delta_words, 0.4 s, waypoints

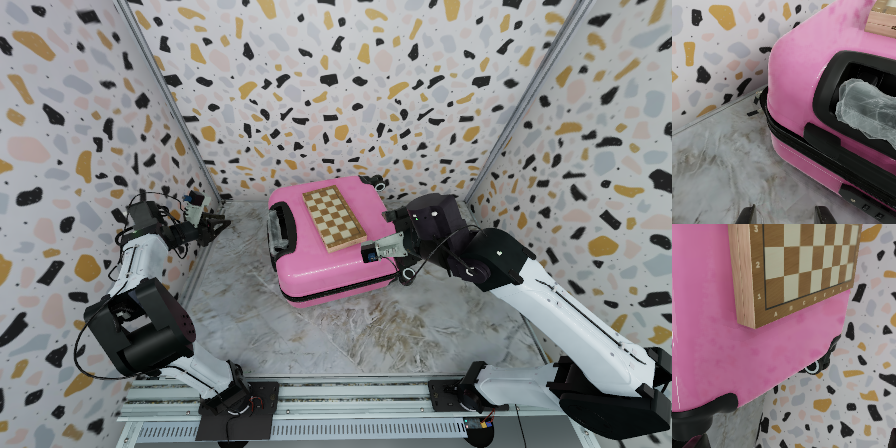R 138 454 358, -32 62 72, -27 -79 56, 87. L -340 559 481, 60 36 72, 78 -2 -63, 28. Camera 802, 1 77 64, 100 -1 0

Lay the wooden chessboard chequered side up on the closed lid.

R right 5 up 10 near 4 tipaway 1 tipleft 1 open 1 L right 0 open 1
